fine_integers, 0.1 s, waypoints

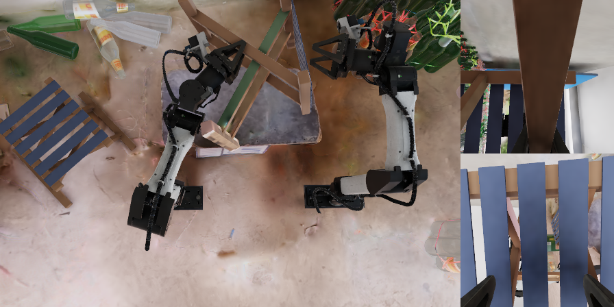R 326 -106 411, 22 95 -22, 5 -23 -97, 92. L 340 85 418, 67 -69 26, -8 28 96, 18. Camera -112 204 1290, 20 -9 -98, -2 -100 9
32587,-10560,41102,-17912,1157,-2368,9192,33958,8528,41815,11898,5871,5344,1803

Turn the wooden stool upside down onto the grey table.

33758,-13175,37652,-19074,2753,-2594,9122,32943,9443,44523,11326,5544,6182,0
